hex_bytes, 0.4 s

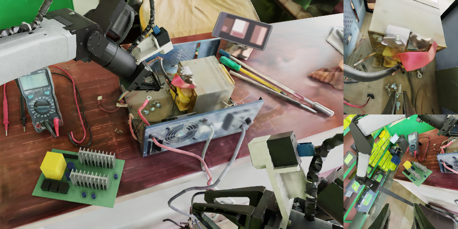R 86 335 112, -82 36 44, 57 53 63, 34. L 17 482 445, 72 69 10, 39 -27 -88, 11. Camera 573, 10 80 60, 99 -12 0

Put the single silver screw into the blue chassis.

800800800800800800A0E70D7929277AB7F9839ECA
